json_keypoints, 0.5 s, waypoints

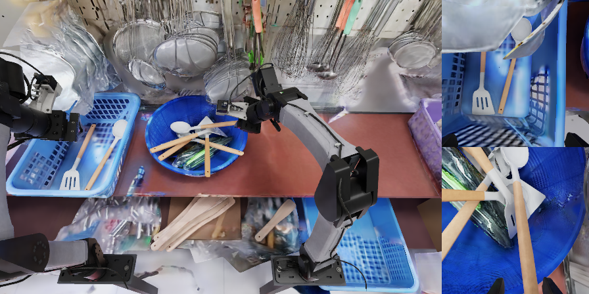R 414 -102 190, 40 44 -80, 91 -11 39, 35. L 276 359 306, 48 2 -87, 0 -100 -3, 92. Camera -119 -38 825, 56 -1 -83, 1 -100 2
{"right": {"points": [365.9, -154.5, 286.1, 388.9, -98.4, 178.9, 439.2, -104.7, 200.5]}, "left": {"points": [217.5, 356.2, 411.1, 275.9, 303.1, 304.7, 275.4, 415.1, 307.6]}}

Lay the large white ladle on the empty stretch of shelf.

{"right": {"points": [386.5, -146.0, 275.9, 409.2, -97.3, 165.3, 457.8, -96.8, 188.6]}}
